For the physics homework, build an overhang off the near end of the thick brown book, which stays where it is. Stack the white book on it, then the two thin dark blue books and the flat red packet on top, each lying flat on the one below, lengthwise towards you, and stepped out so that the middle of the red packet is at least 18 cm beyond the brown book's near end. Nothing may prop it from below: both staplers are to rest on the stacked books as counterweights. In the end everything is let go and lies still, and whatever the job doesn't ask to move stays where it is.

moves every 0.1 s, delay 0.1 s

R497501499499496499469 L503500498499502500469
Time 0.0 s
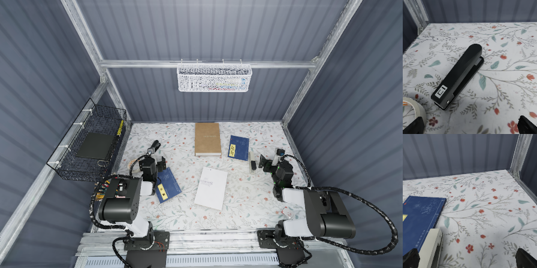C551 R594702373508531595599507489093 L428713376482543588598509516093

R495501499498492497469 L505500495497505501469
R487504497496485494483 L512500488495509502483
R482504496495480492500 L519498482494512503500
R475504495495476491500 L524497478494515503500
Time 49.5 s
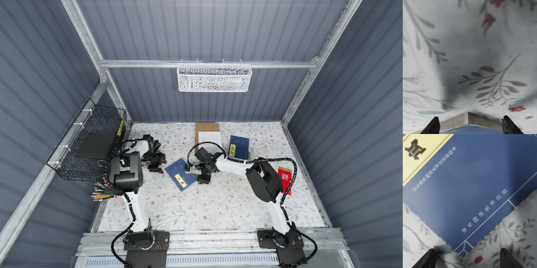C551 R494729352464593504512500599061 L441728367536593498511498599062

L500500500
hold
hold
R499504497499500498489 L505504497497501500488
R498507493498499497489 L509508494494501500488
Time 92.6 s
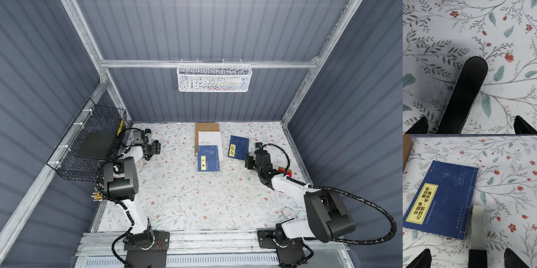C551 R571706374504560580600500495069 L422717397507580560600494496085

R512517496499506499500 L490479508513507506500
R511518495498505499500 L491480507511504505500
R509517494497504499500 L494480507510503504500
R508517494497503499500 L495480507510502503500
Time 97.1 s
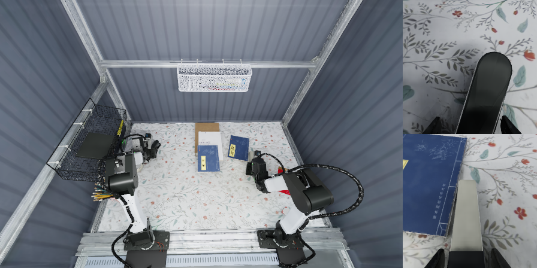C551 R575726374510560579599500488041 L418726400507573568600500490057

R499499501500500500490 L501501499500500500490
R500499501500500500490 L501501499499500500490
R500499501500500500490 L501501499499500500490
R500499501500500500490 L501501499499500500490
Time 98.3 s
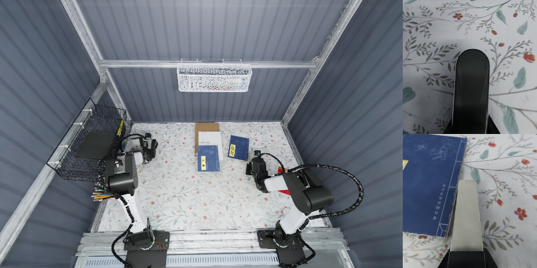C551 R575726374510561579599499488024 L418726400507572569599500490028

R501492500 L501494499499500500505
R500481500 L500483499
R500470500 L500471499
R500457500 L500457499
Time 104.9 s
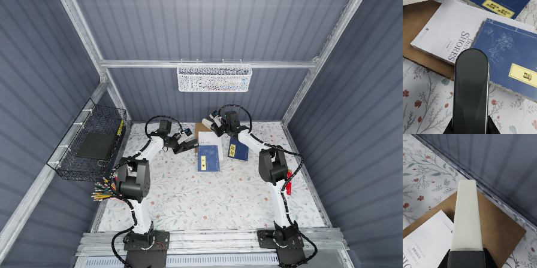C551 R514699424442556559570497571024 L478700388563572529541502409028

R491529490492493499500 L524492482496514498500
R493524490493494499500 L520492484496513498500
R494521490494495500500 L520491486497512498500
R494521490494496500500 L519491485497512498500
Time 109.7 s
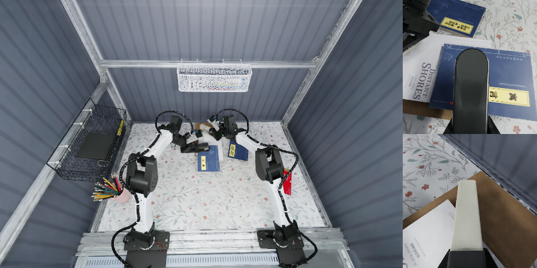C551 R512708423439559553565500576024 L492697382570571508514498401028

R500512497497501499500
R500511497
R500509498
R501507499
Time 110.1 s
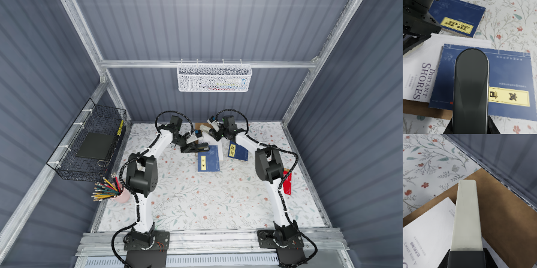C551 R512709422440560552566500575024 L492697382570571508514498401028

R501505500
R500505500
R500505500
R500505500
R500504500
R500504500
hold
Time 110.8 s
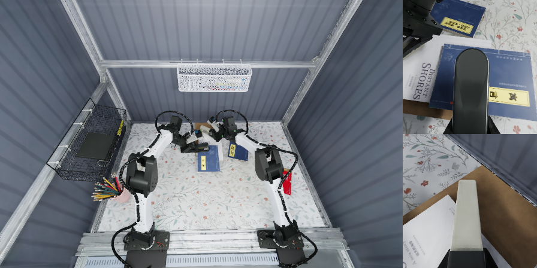C551 R512710422440561552566501575024 L492697382570571508514498401028

hold
hold
hold
R500499500500500500528
R500499500500500500528
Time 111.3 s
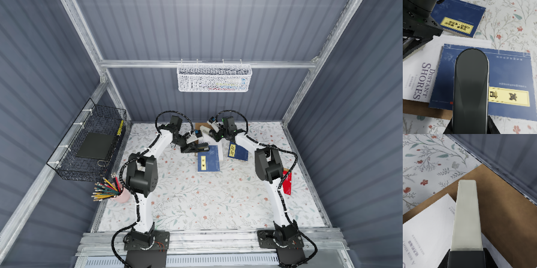C551 R512711422440561552566501575030 L492697382570571508514498401028

R501500500500500500517
R501502498
R501502498
R501502498
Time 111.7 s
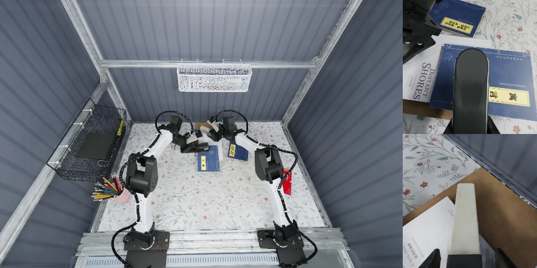C551 R511710423440560553566500575051 L492697382570571508514498401028

R501502498
R501502498
R501497498 L505504507
R501491498 L510509514
R501477498 L518514524
R501462499 L523517530
R500457500 L520512527
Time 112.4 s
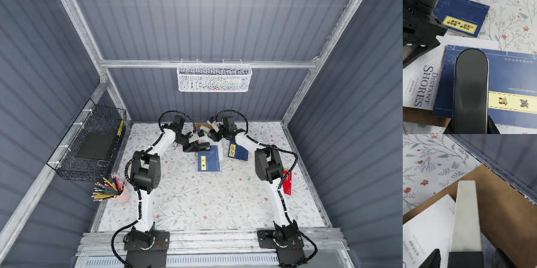C551 R512710422440561552566501575051 L495701386569572507513497401028

R512459492 L514507520
R526465482 L509502514
R536467475 L507499513
R528471482 L505497510
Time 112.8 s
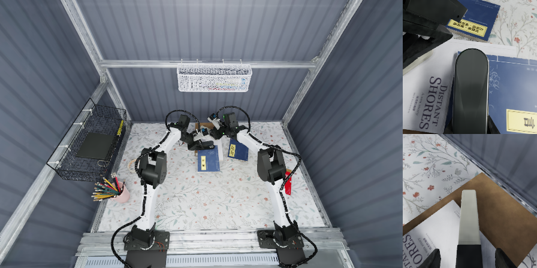C551 R514702419440562551566502575051 L500705393569572507513497401028

R529474486 L503498505
R525480485 L501498502
R524486482 L501497501
R520482485502497501500 L501497501
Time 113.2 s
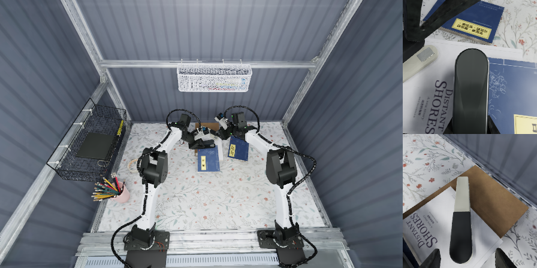C551 R523698415441562551567503574051 L501705394569572508513498401028

R518479488504498501500 L500497501
R515480490504498501500 L500498500
R511486491503498501500
R507490494504498501500
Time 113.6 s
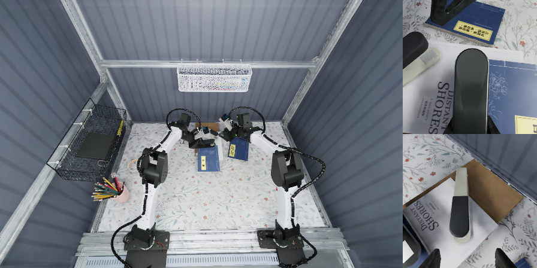C551 R528696412441562551567503574051 L501704395570571509514499401028

R506495494503498501500
R506496495503498501500
R507493496504498501500
R506490498504498501500
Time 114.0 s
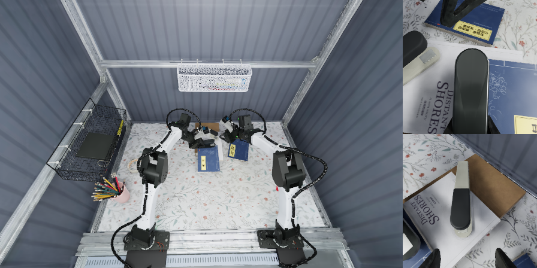C551 R529699410440563550566504575051 L501705395569571508514498401028

R505488498504499501500
R503485499505499501500
R502486498504499501500
R503486498504499501500
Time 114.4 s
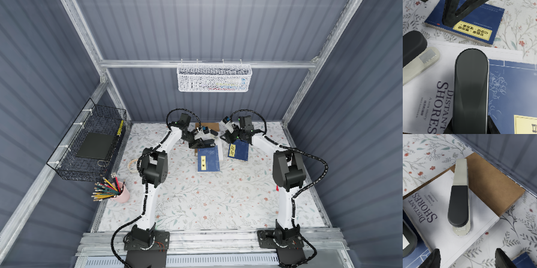C551 R530700410440562550566503575051 L501705395569571508514498401028

R502485498504499501500
R502487498503499501500
R502491500
R501498500
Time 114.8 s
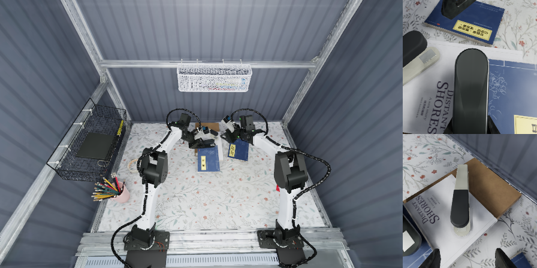C551 R531696410439560552566502575051 L501705395569571508514498401028

R501503499
R500504499
R500504499
R500503499
R500503499
R500503500
R500503500
R500503500
R500503500
R500503500
R500502500
R500502500
R500502500
R500502500
R500502500
hold
L499504501500499500500
L499507501500498500500
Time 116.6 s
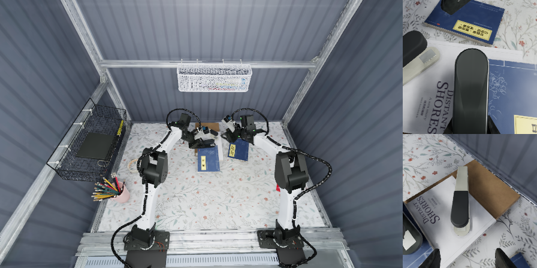C551 R531695409439560552566501575051 L501705395569571508514498401028

L499509502
L500506504502497500500
L501502506503498499500
L501501506503498499500
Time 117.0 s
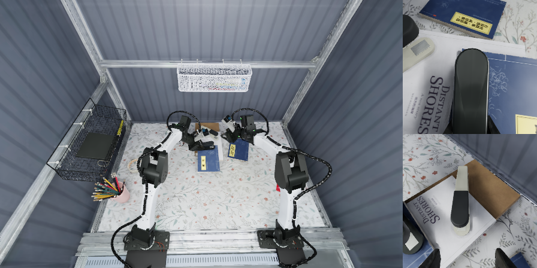C551 R531695409439560552566502575051 L501709394569572507515496401028

L500502504503499500500
L500503503
L499503502
L498503502
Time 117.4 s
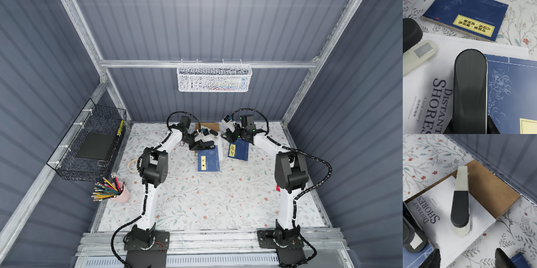C551 R531695409439560552566502575051 L501709395570571509516497401028

L498503501
L498503501
L498503501
L498503501
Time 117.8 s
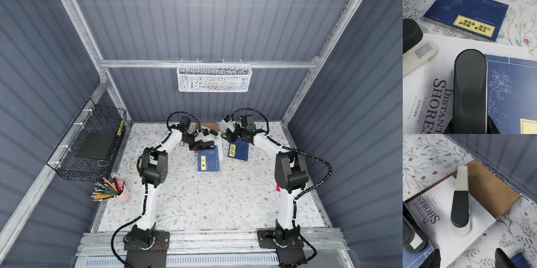C551 R531695409439560552566502575051 L501709395570571509516497401028

L498503501
L498503501
L498503501
L498503501
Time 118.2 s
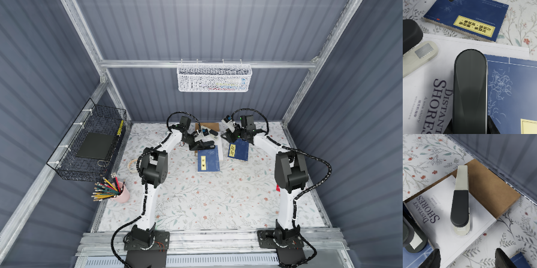C551 R531696409439560552566502575051 L501709395570571510516498401028

L498503501500499501524
L499503501500499501524
L499501501500500501515
L502496501
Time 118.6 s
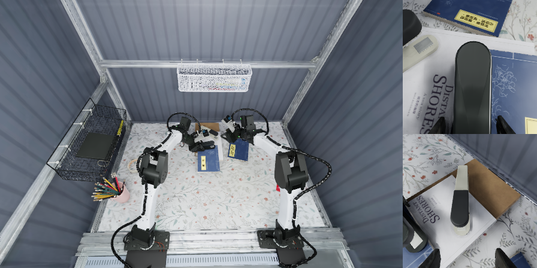C551 R531696409439560552566502575051 L500711395568572511517499401051

L503495500
L503495500
L502495500
L502495500
L502491499
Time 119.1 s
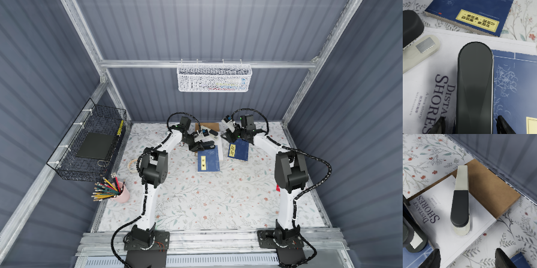C551 R531696409439560552566502575051 L500710395568573511517499401051

L502488498
L502476497
L501465497
L501467497
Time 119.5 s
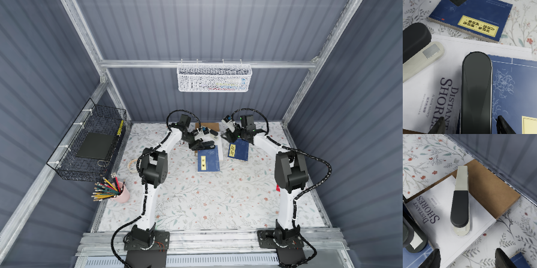C551 R531696410439560552566502575051 L501705396568572512517500401051

R503502502498506503495 L499479493
R505504504496513506495 L497494489496501499500
R509507507494520509490 L496499487495501499500
R513511508493523511490 L496497488497501499500
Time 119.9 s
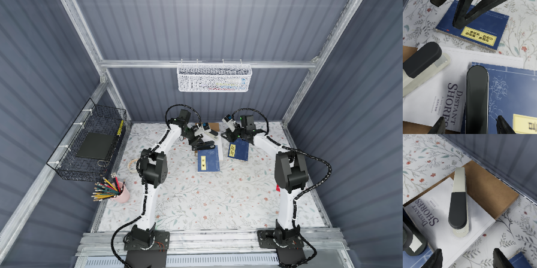C551 R531696410440560554569505572046 L501698396568572512517501401051

R515509509493525512490 L495495488
R516505512494526512490 L495493487
R517503513495527512490 L494487488
R518504513495527512490 L495483489
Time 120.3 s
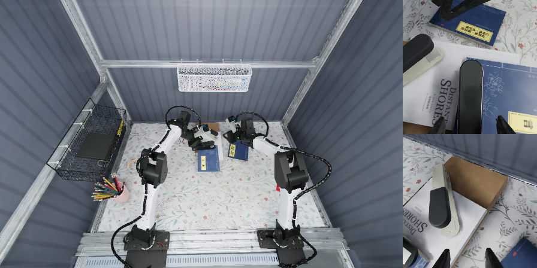C551 R535701412447560560582519554030 L500700394567573509517497402051

R518507513494527513490 L495481489502501498500
R519508512494527513490 L494483489
R519510513494528512490 L493485489
R520514512493528512491 L492486490
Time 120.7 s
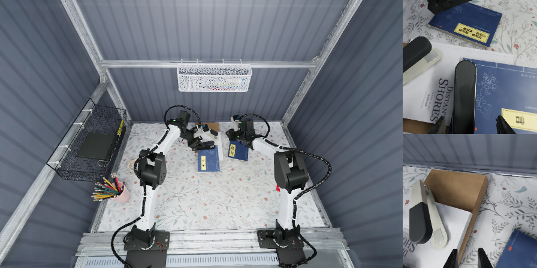C551 R539701416456558568590531532015 L500698392568573510517498401051

R521517511492528512493 L492486490
R520516511493527512495 L491486490
R520514511493527512495 L491486490
R521512512494528512500 L491486489
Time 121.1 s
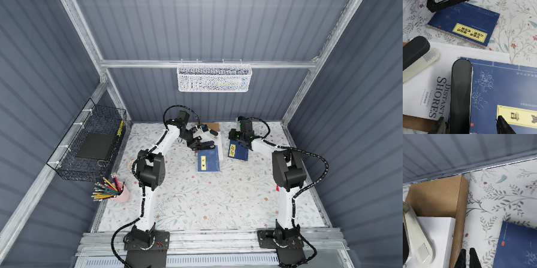C551 R543706419466561572590543506001 L499696391567573510517498401051

R521509514495528512500 L491486489
R521505515495528512500 L491486489
R521504515495528512500 L492486490
R522506513494528511505 L492487489
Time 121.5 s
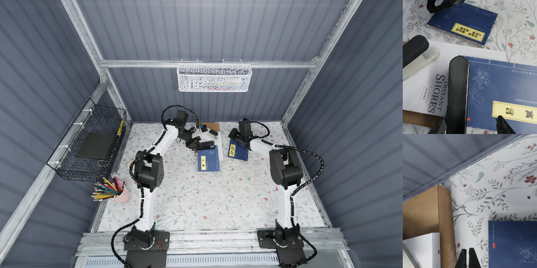C551 R548711422477563574583553481000 L497695390567573510517498401051

R523510511493528511500 L492487489
R523513509492528511500 L491487489
R524514508492528511500 L491486489
R524513507492528510500 L491487489
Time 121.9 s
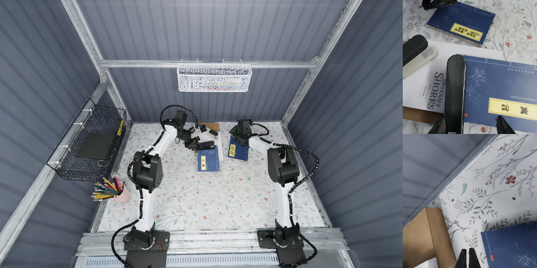C551 R552713426487566574569560459000 L496693388567573510517498401051

R524513507491528510500 L492487489
R524513506491528510500 L492487489
R524514505491528510500 L492488488
R523516503490527509500 L492488488
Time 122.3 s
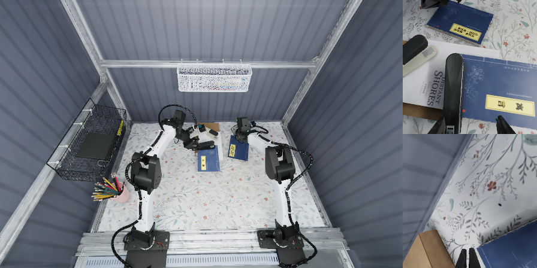C551 R556716430496570571549563440000 L495691387567573510517498401051

R519514499492521506500 L493489490
R518513498492519505500 L493489491
R517512496493518504500 L493490491
R517511499494518504500 L493491490
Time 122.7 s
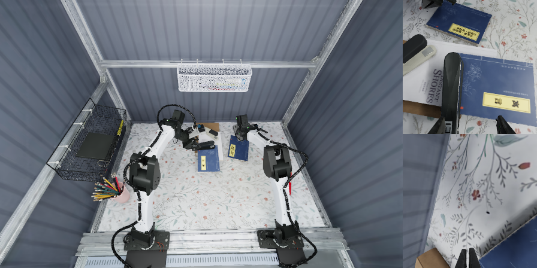C551 R560718432502575566531562428000 L494690386567573510517498401051

R515510497495515502500 L494491490
R516510497494515502500 L494490490
R515510498493515502500 L494490491
R515509499494515502500 L494490491
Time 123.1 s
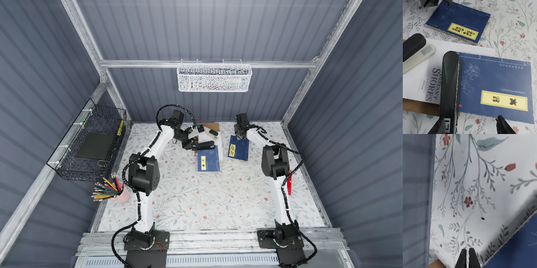C551 R561720433505578562518561423000 L493690385567573510517498401051

R515509496494514502500 L494491491
R514510493493514501500 L494491491
R512508493494511500500 L494492492
R510507493496508498500 L495492492
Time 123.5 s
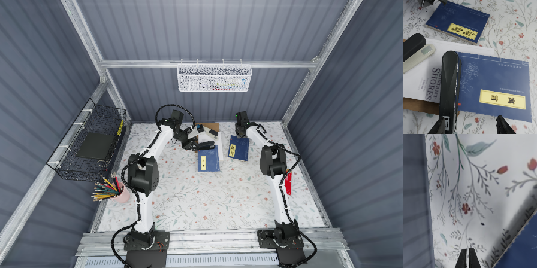C551 R563721435507581559506559419000 L493689384567573510517498401051

R510507492496505497500 L495492493
R510506493497504496500 L496493493
R509505494498503496500 L496492493
R509505495498503496500 L497493494
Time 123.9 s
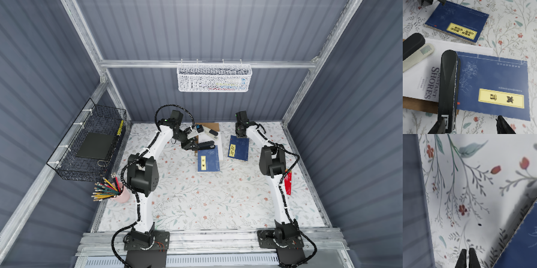C551 R563721434508582557503557418000 L492689383568573510517498401051

R508505495498503497500 L498495497
R506505496498502497500 L500499498
R504504496
R502503497 L500503500
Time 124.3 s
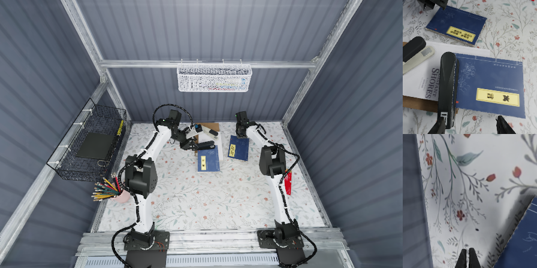C551 R565722433512582556502556418000 L492686382569572510516499401051

R501503498 L500502501
hold
R499498501
R499498501
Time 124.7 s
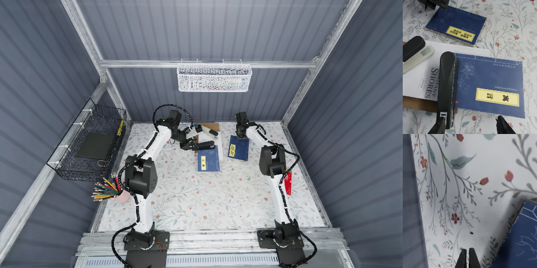C551 R566723433513582555502555417000 L492686382569572510516499401051

R499498501
R499498501
R499498501
R499498501
R499498501
R499498501
R499498501
R499498501
R499498501
R499498501
R499498501
R500505501
R500511502500501501500
R500519501
R500526500
R500530496498501500500
R500532493496501500500
R497527486494500500500
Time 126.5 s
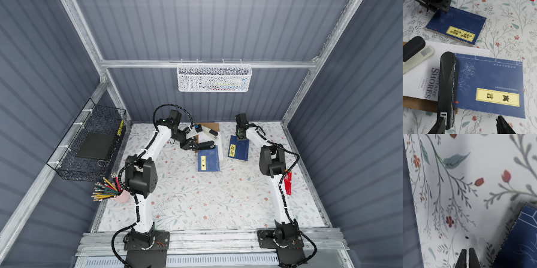C551 R566727432513583555502555417000 L492686382569572510516499401051

R494523479493500500500
R490523470490499502500
R489527460486498502500
R487525450481497503500
